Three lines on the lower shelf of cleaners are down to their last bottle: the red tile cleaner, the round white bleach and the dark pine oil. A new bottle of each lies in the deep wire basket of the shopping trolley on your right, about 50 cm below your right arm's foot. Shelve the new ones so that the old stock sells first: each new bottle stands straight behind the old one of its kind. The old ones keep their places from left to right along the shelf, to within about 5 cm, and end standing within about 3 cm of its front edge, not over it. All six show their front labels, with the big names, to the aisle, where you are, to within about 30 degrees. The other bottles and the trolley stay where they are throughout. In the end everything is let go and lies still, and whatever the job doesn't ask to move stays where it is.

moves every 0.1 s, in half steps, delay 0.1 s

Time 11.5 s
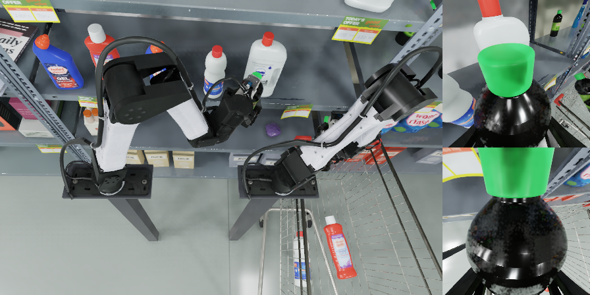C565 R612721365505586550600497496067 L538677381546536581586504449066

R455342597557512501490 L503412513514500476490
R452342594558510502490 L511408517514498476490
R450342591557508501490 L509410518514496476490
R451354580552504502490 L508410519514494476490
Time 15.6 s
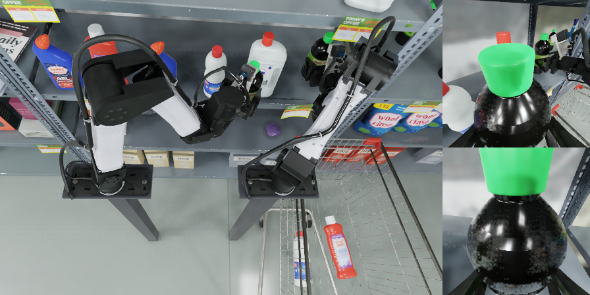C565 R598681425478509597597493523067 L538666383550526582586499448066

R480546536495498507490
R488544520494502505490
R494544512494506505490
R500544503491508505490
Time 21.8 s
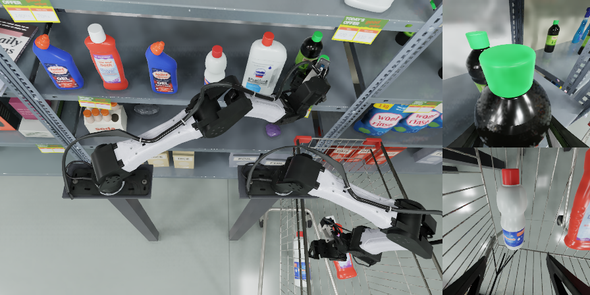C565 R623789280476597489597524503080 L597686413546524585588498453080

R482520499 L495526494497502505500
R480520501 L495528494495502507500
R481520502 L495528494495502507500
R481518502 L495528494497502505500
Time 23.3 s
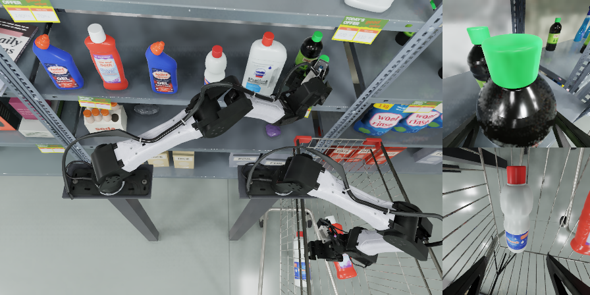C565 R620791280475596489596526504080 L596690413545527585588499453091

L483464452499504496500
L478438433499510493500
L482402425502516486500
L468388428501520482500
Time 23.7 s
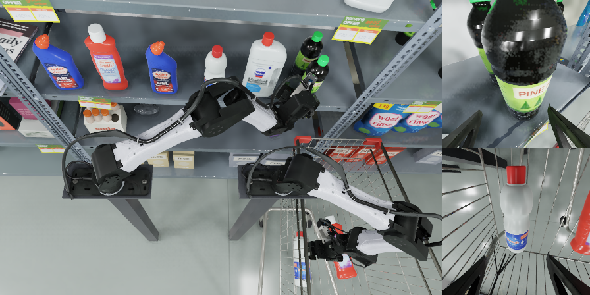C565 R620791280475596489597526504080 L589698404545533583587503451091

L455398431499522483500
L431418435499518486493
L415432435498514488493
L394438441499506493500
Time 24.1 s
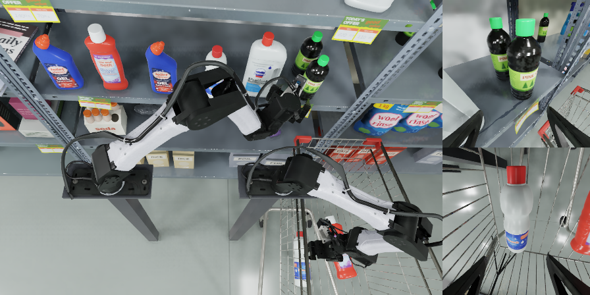C565 R620791280475596489597526504080 L577688393554531578583497444087

L382438448501498492500
L371434462504490492500
L361440473507484492500
L352446487508478494500
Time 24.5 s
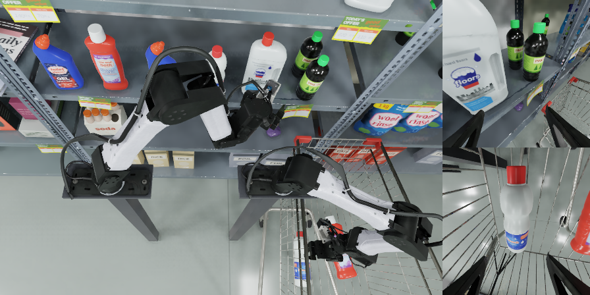C565 R620791280475596489597526504080 L555684384555532577582496443085

L345452498508474497500
L343456518509470498500
L341458532510466497500
L360464539510466497500
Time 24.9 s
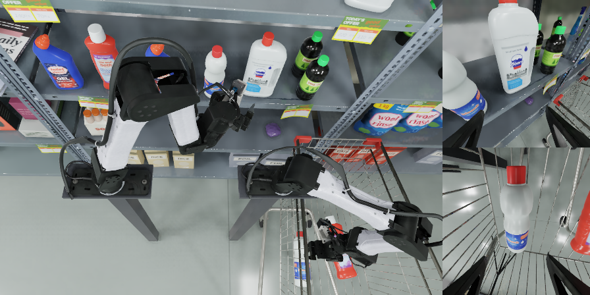C565 R620791280475596489597526504080 L530681381547531583588497452085

L376472543510468500500
L413474541510476500500
L437476537508480501500
L467476526507488499500
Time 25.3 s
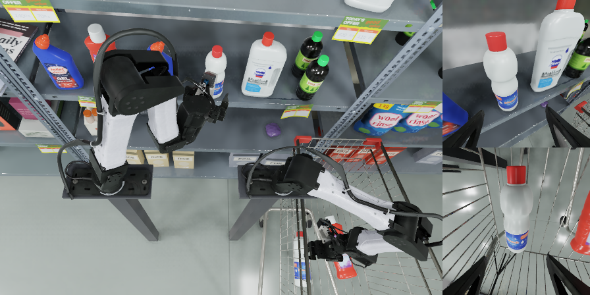C565 R620791280475596489597526504080 L511680387534529589594498465085

L482476516507492499500
L490474510507496499500
L492474509507496499500
L492474509506496498500
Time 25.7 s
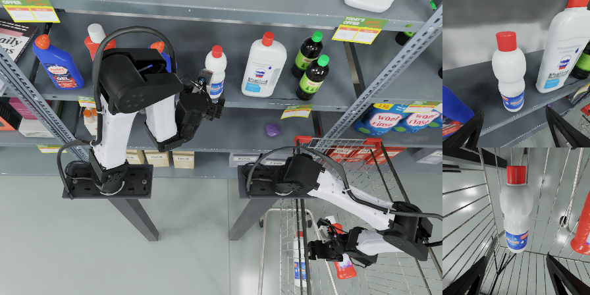C565 R620791280475596489597526504080 L509680388532529590594499467085

L493474511508496497500
L493480508506496498500
L494492505
L495494504
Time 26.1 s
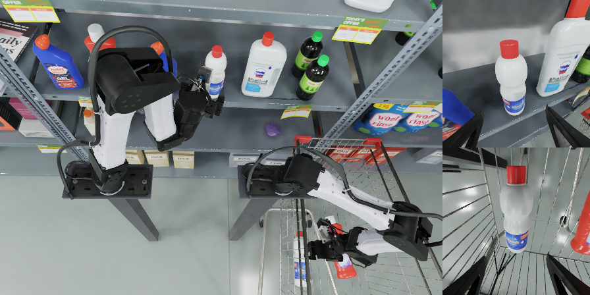C565 R620791280475596489597526504080 L509677389532526591595498468085

L497496502
hold
hold
hold
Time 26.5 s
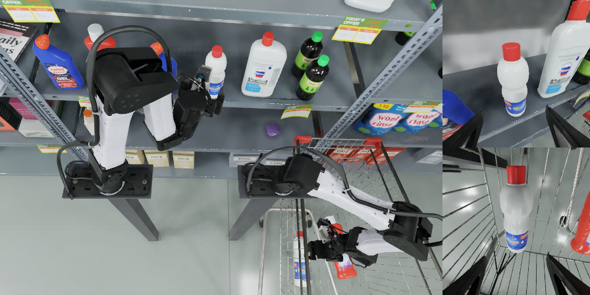C565 R620791280475596489597526504080 L508676389531526592595498469085

hold
R500508500 L503502508500494500500
R497516500497500500500 L504500515500490500500
R493538501 L519502536499490498500
R489556499 L534504552499490498500
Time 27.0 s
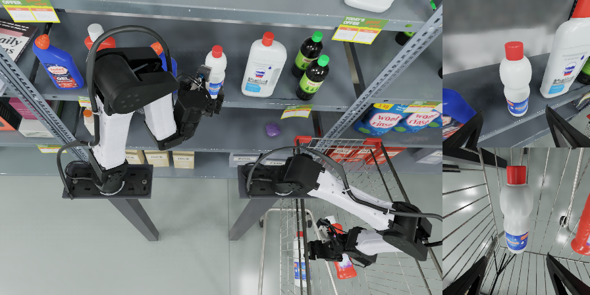C565 R620792280475596489597526504080 L508676390528526593596500471085

R487568500496498501500 L533512568499492498500
R484572500 L526526574497494500500
R489572499 L516530569
R490568497494498499500 L519530559497500500500
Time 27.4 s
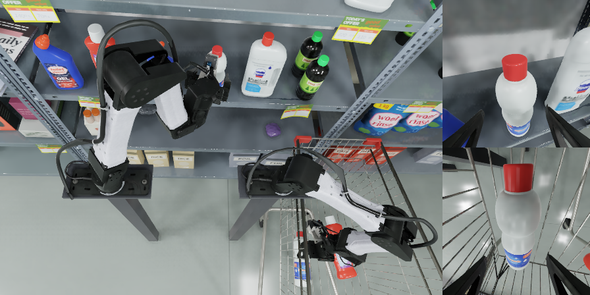C565 R617804281474596488596526503080 L511676401521524595598499478085

R495556497 L521526539
R495546497 L520524525496506501500
R499532496 L517522512496506501500
R503520495 L516522508497506502500
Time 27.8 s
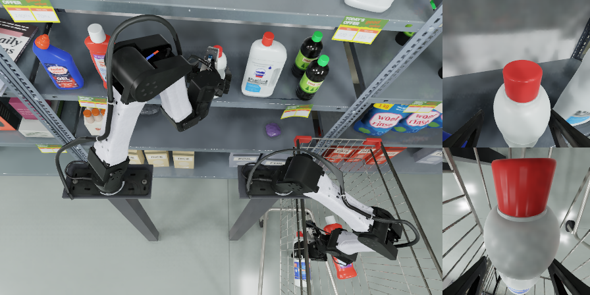C565 R614812281474596487596526503080 L511677407520524595598498480085

R505510493 L517522505497506502500
R506506495 L517520505497506502500
R506504495 L517516505496506501500
R502504496 L517516505496506501500
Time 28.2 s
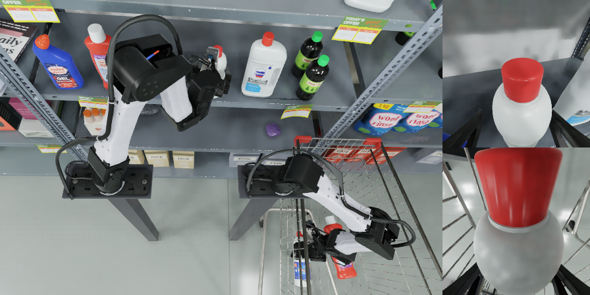C565 R615815281475596486597526503080 L511678408520525595598498480085

R502504496 L511514501
R502502496 L506512501
L503506500
hold
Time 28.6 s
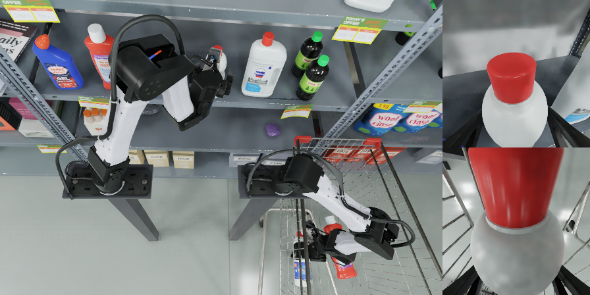C565 R615815281475596486597525503080 L513679408522526594597498477085

hold
hold
hold
hold
R498500501500500500460 L500500500502500499460
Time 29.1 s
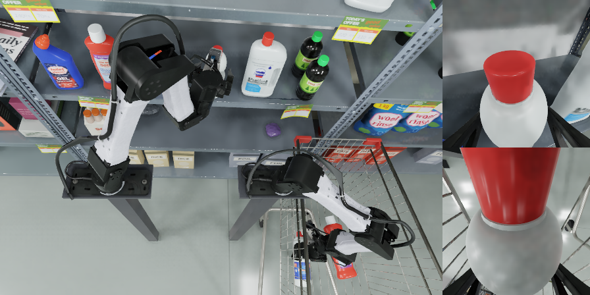C565 R615815280475596485597525503080 L513680408522527594597499477085

R498500501500500500460 L500500500502500499460
R500500503500500500460 L498500501502498499460
R500500503500500500460 L498500501500498500460
R500500503500500500460 L500500500500498500460
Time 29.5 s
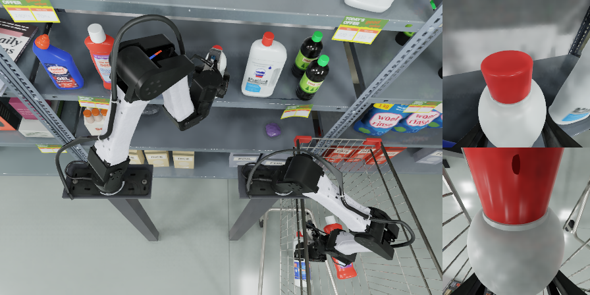C565 R615815280475596485597526504064 L513680408523526594597498477061

R501500502 L500500500500500500460
R503492495497500500490 L502478506506498495490
R508482488494500499490 L505456509510498490490
R510460490 L501442504508496491490
R517440489 L498428501507496489490
R525404493497502500490 L485406484504496489490
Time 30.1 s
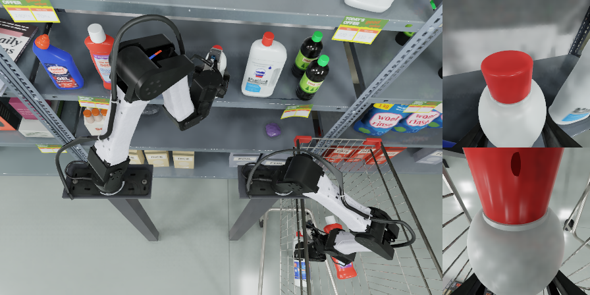C565 R613814281475596485597526504064 L513680408522527594597499477060

R550376489495504494490 L472386468504496489490
R573350496496504488490 L451374445504496486490
R587338507496502485490 L444368432506496482490
R580338536502500486490 L433382423504496482490
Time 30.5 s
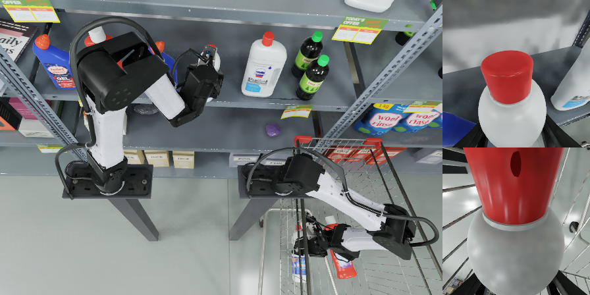C565 R611797284470595488595530504064 L506674402520537591598502478060

R559342561506500488490 L430402418503498485490
R533350586511500494490 L431422417503498485490
R517356602515502496490 L434432420503498485490
R516364610516502495490 L437442425503498485490
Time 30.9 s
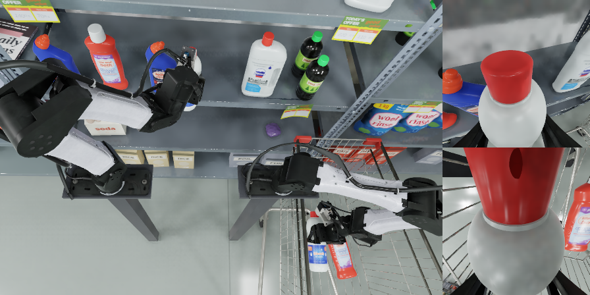C565 R617774295473596491596527510064 L493667388518544588598502479060

R520366615518502494490 L438448429505498483490
R521368619519502492490 L441454435506498485490
R515372626521502491490 L443462438506498485490
R504374630522504493490 L446472441506500488490
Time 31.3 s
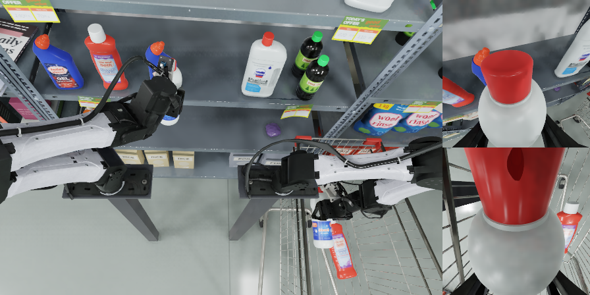C565 R616754313472596498595528517064 L480665375517550585598502479060

R492376634525504496490 L447480443506500488490
R479380637528506496490 L453488450505500491490
R473382639530506496490 L462492459505502491490
R454386639533506499490 L474492474507500489490
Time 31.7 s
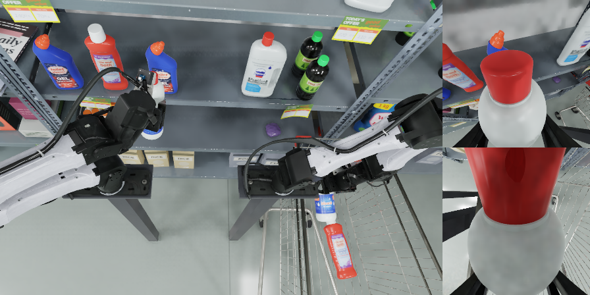C565 R612735332472596505593526525064 L470666364518553583597501478060

R446386638534508501490 L484496482507500492490
R425390631537508504490 L495490494507500492490
R409394626538510506490 L500486500507500492490
R391402617540512509490 L502482503508500491490
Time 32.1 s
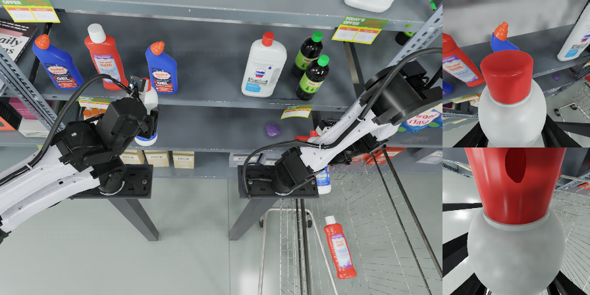C565 R602719351473595516592521532064 L467668361519554582597500477060

R379406609542512510490 L502482503509500493490
R371412598541512513490 L501482504509498493490
R368414594542512515490 L498482504511498494490
R368416587544510516490 L498484504509496495490
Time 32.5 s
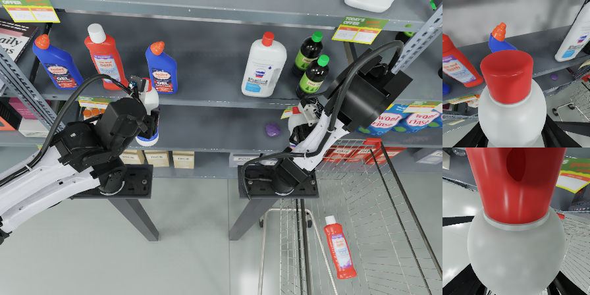C565 R583707365473592530592514538064 L468667361521554582597499476060

R365418581545508518490 L497488505506496498490
R362418574545506521490 L498492504
R364416570545506521490 L498496501
R367414564545506521490
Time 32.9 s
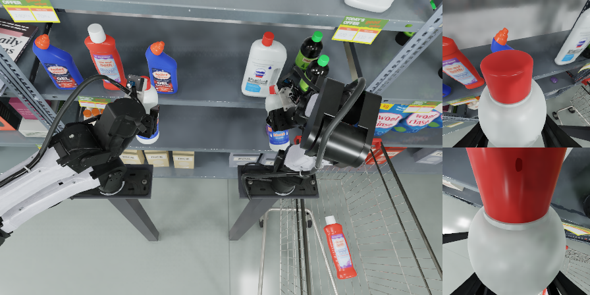C565 R562697376471582549589505545064 L467666361521551583597498477060

R372412564546506520490
R370406558549504523490
R366402553550502524490
R375408535544502526490
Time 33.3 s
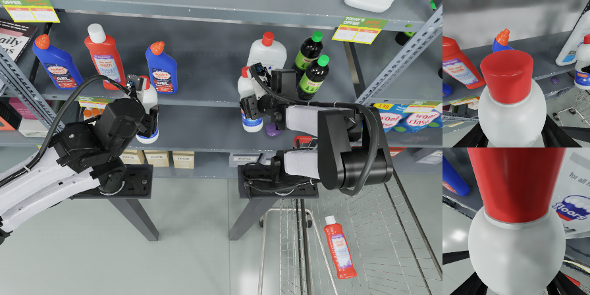C565 R539686384462566565585497552064 L467666361520551584597498478060

R386416524540500527490
R420442512527502522490
R448458508518504516490
R477466510512508511490
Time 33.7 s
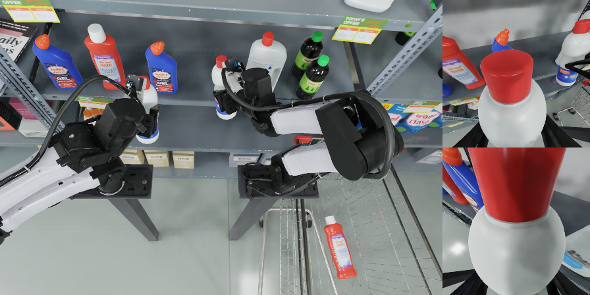C565 R521678386452551572581496558064 L467666361520551584597498478060

R487464513512508511490
R491456517514506512490
R490456516513504513490
R488456514513502513490
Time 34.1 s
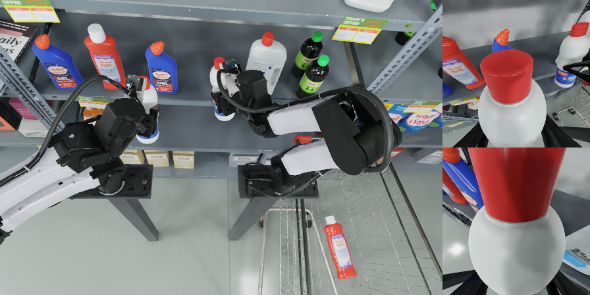C565 R519679385454551572583495556064 L467666361520551584597498478060

R487456513513502513490
R489460512512502511490
R490466510510500510490
R493474508508500507490
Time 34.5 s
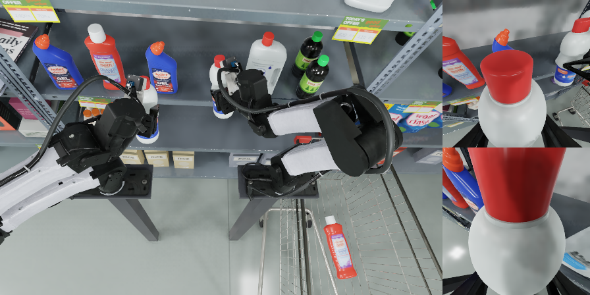C565 R519676386453548574583496555064 L467666361520551584597498478060

R495484507
R497490502
R497494502
R497494502
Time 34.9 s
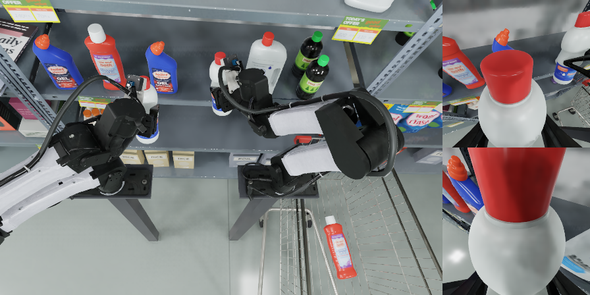C565 R518674387452545575584497555064 L467666361520551584597498478060

R497496502
R497496502
R497496502
R497496502
R497496502
R498496504
R498496504
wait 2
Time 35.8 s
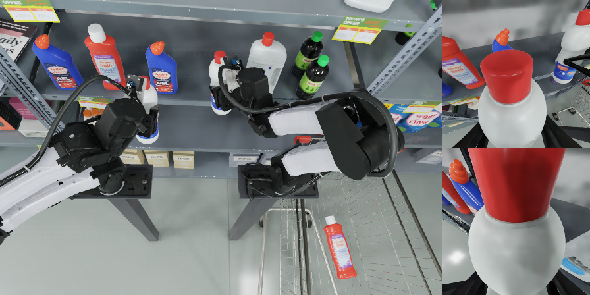C565 R518674387452544576584497555064 L467666361520551584597498478060

hold
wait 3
R500502510503502500490
R498502520504504502490
R492502545510506503490
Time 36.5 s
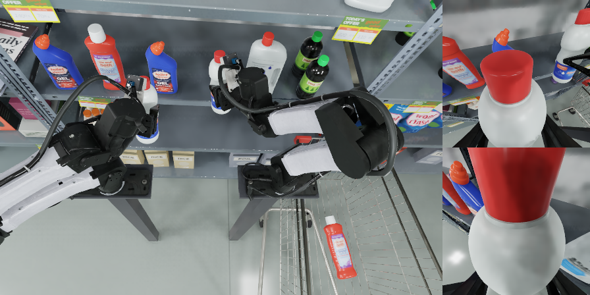C565 R518673388452544576584497555064 L467666361520551584597498478060

R489504567514510504490
R491508589518514506490
R493516597518516506490
R497530605517516505490
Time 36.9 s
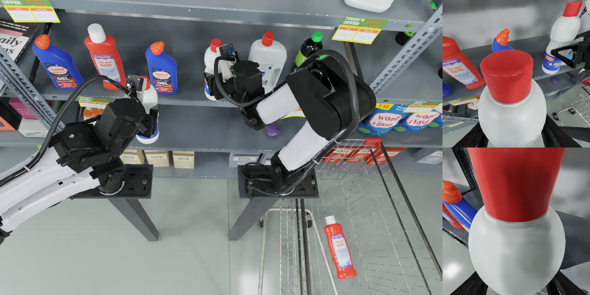C565 R513672399452532582586497552064 L467666361520551584597498478060

R497538609517514505490
R501542604514512502490
R502544596510510500490
R499538572506506498490
